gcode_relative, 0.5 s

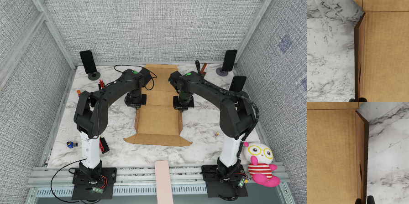R 302 -130 88, -2 -3 -100, -8 -100 3, 4. L 324 109 89, 0 4 -100, -8 -100 -4, 3. Camera -144 30 856, 55 -1 -84, -2 -100 0

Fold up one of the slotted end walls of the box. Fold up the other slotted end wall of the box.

T1 G91 G1 X21.6 Y-0.8 Z0.1 A-0.1 B0.3 C0.0 S0.0
T2 G91 G1 X22.0 Y-2.7 Z0.2 A-0.2 B0.4 C-0.1 S0.0
